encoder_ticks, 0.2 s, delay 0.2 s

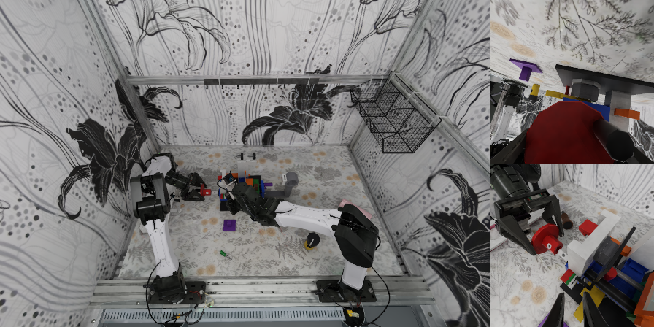R joints 58 106 75 -3 15 11, 313 122 171, 65 55 -53, 64 -76 0, 21. L joints 11 129 100 -86 51 -74, 373 249 98, -10 -79 -60, 98 2 -19, 74. Camera -129 58 895, 64 0 -77, -1 -100 -1
2711,3257,2899,2017,2219,2171,21,2171,3511,3180,1073,2627,1202,74

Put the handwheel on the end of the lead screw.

2711,3257,2899,2017,2219,2171,21,2171,3510,3166,1090,2631,1199,33
